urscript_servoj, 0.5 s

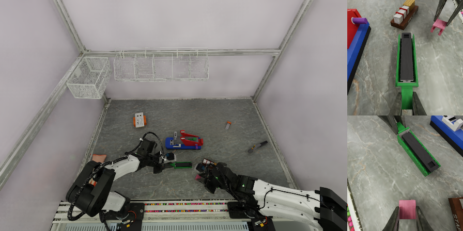R joints 59 52 15 -7 0 -1, 137 -75 57, 37 62 -69, 86 -50 1, 23. L joints -26 81 30 -6 43 50, 206 76 54, 5 -78 -62, -100 -4 -3, 13. Camera -118 54 881, 63 0 -78, -1 -100 -1
servoj([1.0346, 0.9069, 0.2703, -0.1203, 0.0078, -0.0185]) # right
rq_move(191) # right
servoj([-0.4485, 1.4126, 0.5202, -0.1079, 0.7514, 0.8771]) # left
rq_move(218) # left

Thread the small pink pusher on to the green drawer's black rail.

rq_move(255) # right
servoj([-0.3608, 1.8740, 1.0133, -0.8197, 0.9156, 1.7128]) # left
rq_move(255) # left
